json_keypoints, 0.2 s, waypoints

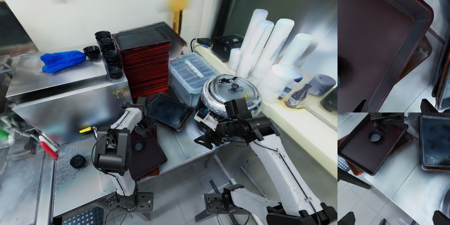R 219 -80 293, 32 62 -72, 89 -46 -1, 86. L 354 178 102, 21 -14 -97, 83 -50 26, 61. Camera -122 64 829, 65 -1 -76, 1 -100 2
{"right": {"points": [181.0, -153.8, 379.4, 171.8, -55.0, 293.5, 265.9, -104.3, 292.5]}, "left": {"points": [328.4, 194.9, 218.4, 387.2, 157.5, 112.6, 320.5, 197.9, 92.0]}}

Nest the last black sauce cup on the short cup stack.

{"right": {"points": [180.9, -153.8, 379.4, 171.3, -54.9, 293.5, 266.1, -104.5, 292.5]}, "left": {"points": [304.8, 212.8, 233.4, 354.6, 181.7, 119.5, 278.0, 228.3, 109.0]}}
